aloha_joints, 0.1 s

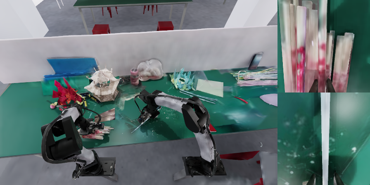R joints 43 126 97 -58 0 -88, 316 -17 14, 4 4 -100, 75 66 5, 22. L joints 24 88 47 -56 12 118, 204 365 26, -2 -23 -97, -100 5 1, 10. Camera -117 60 825, 63 1 -78, 0 -100 -1
[0.422, 1.537, 0.824, -0.985, 0.210, 2.063, 0.10, 0.751, 2.206, 1.690, -1.009, 0.005, -1.542, 0.24]

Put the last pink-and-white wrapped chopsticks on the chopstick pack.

[0.419, 1.538, 0.827, -0.983, 0.204, 2.059, 0.25, 0.752, 2.209, 1.649, -0.978, 0.008, -1.534, 0.19]
